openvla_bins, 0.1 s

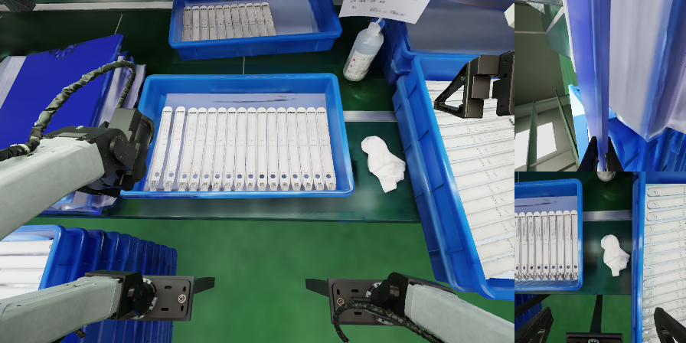R 300 -92 316, -1 -6 100, 100 3 1, 93. L -377 19 478, -87 14 48, 49 35 80, 8. Camera 588, -1 -39 -92

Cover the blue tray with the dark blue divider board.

128 128 128 128 128 128 255 128 125 119 126 128 128 1
